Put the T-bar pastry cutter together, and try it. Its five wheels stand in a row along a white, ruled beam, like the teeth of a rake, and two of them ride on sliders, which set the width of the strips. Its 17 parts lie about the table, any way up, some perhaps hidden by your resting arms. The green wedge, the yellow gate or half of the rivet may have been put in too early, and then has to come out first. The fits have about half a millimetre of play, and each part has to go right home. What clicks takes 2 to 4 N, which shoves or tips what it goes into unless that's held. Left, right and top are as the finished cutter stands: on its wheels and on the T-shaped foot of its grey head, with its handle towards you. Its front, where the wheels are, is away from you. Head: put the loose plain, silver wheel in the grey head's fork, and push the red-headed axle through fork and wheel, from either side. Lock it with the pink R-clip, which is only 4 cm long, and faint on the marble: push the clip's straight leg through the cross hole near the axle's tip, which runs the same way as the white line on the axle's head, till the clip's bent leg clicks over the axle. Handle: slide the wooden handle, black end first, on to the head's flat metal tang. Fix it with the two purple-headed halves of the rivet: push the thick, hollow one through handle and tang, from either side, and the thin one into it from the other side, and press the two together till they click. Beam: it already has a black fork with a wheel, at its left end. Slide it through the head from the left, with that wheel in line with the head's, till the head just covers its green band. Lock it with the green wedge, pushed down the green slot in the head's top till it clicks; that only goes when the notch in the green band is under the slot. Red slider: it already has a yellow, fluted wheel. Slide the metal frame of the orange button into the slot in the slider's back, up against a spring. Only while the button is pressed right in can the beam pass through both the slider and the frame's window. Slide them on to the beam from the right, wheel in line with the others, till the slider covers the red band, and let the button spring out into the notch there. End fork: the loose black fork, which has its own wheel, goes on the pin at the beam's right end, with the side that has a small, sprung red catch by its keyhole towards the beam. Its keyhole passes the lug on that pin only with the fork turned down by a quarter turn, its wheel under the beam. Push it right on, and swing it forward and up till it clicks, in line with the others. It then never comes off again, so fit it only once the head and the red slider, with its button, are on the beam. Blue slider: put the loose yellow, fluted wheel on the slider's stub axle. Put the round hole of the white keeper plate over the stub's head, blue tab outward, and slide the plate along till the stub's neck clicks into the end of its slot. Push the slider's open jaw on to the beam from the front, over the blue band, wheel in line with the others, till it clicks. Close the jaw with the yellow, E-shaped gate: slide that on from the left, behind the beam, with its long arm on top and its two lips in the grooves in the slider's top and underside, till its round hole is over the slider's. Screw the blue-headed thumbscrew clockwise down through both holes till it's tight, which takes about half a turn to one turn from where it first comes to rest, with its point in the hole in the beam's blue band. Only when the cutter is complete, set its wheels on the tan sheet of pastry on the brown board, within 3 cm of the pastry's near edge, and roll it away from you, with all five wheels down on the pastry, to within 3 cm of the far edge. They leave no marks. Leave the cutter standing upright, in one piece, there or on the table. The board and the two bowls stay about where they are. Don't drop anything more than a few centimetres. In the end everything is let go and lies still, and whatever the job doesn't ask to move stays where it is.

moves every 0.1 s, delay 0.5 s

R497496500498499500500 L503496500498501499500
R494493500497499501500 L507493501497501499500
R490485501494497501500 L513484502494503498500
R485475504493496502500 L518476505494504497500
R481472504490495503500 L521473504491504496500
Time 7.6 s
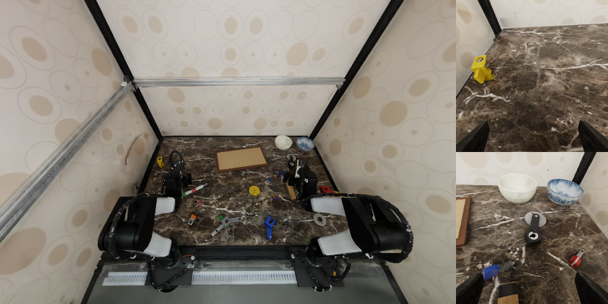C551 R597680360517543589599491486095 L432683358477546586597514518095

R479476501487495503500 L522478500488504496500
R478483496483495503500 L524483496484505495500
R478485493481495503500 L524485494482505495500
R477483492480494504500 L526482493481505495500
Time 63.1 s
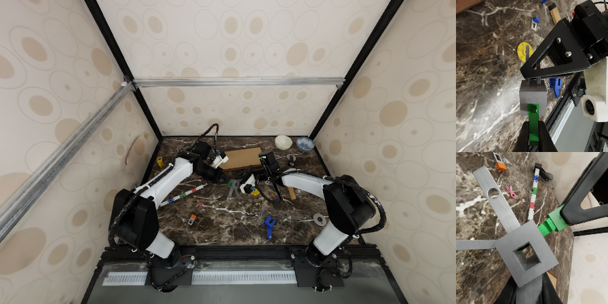C551 R512669340412548504461424553021 L501659332570571498563436455010

R512530490491503489490 L504507498496504503491
R512530490491503489490 L503507498498502503491
R512531490491503489490 L504508497499501503491
R512531490491503489490 L504509497500500502491
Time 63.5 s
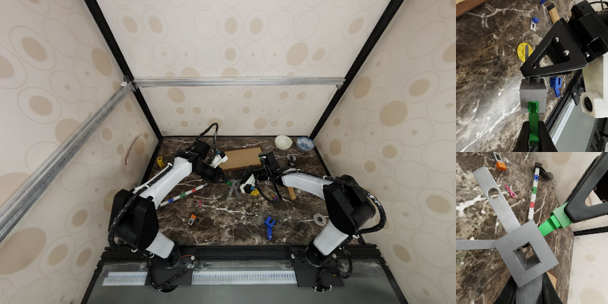C551 R512669340412548504461424553021 L500658332570571497562437453010

R512531490491503489490 L504509497502499501491
R512530490491503490490 L503508497501500499491
R511530490491503490490 L503509497501500498491
R511530490491503490490 L503509497499502498491
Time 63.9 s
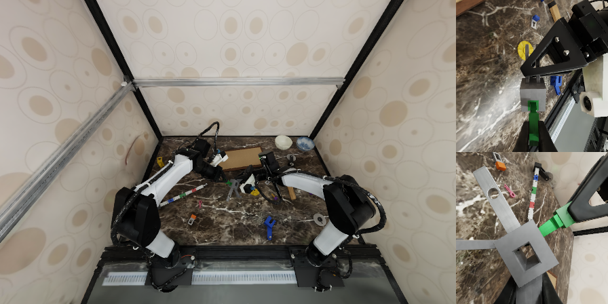C551 R512669340412548504461424553021 L500658332569572496563437454010

R511530490491503490490 L503509497499503498491
R511530490491503490490 L503509497499503499491
R511530490491503490490 L503509497499503499491
R511530490491503490490 L503509497499503499491
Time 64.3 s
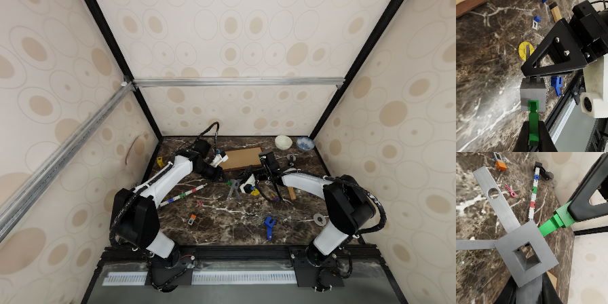C551 R512669340413548504461425553021 L500658332569572497564438454010

R511530490491503490490 L503509497498503498491
R511530490491503490490 L503508497498503499491
R511530490491503490490 L503508497498502499491
R511530490491503490490 L503508497498502499491
R511530490491503490490 L503508497498502499491
R511530490491503490490 L503508497498502499491
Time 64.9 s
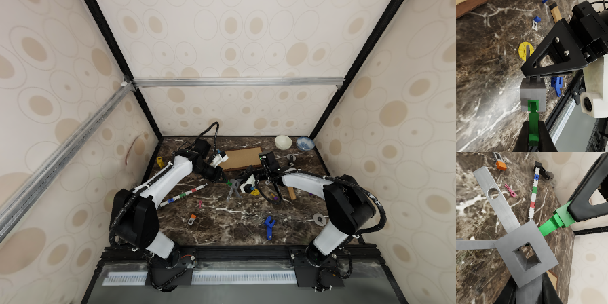C551 R512669340413548504461425553021 L500658332569572497563438454010

R511530490491503490490 L503509497498502499491
R511530490491503490490 L503508497498502499491
R511530490491503490490 L503508498498502499491
R511530490491503490490 L503508497498502499491
R511530490491503490490 L501506498498502499491
R511530490491503490490 L500504499497502499491
R511530490491503490490 L498502500497503499491
R511530490491503490490 L497500500496502499491
R511530490491503490490 L496498501495502499491
R512530489491503490490 L495496501495502499491
R512530489491503490490 L496496501495502499491
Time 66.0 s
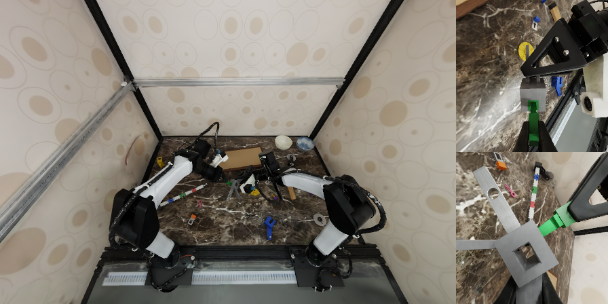C551 R512669340413548504461425553021 L500658332569572497563438453010

R512531489491503490490 L496496501495502499491
R511530488491502490490 L498499500495501499491
R507521489492500493490 L496509497494501503491
R498494495 L483538492488497514491
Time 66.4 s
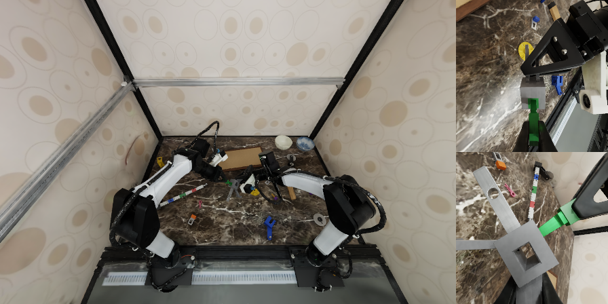C551 R512669340413548505461424553021 L499657333569573496562439452010

R494481498502497506490 L478551492486495520491
R492479499502497507490 L476553493486494522491
R492478499502497508490 L476555494486494523491
R491478498502496508490 L475555494486494523491
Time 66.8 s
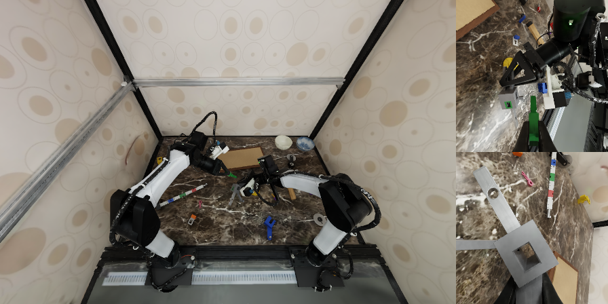C551 R517682337421561503453437562021 L503643336581559498547433443010

R491477498502496508490 L475555494486494524491
R491477498502496508490 L475556495486494524491
R491478498502496508490 L475556495486494524491
R491477499502496508490 L475556495486494524491
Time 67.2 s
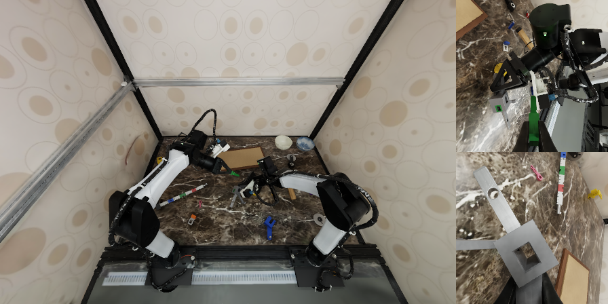C551 R517683337422563504453438563021 L504641335583556496544431443010

R491477499502496508490 L475556495486493524491
R491477499502496508490 L475556495486493524491
R491477499503496508490 L500500500500500500491
R491477499503496508490
R491477499503496508490 L497507501499499504491
R491477499503497508490 L489531502493495512491
R491477499503497508490 L486551505488492518491
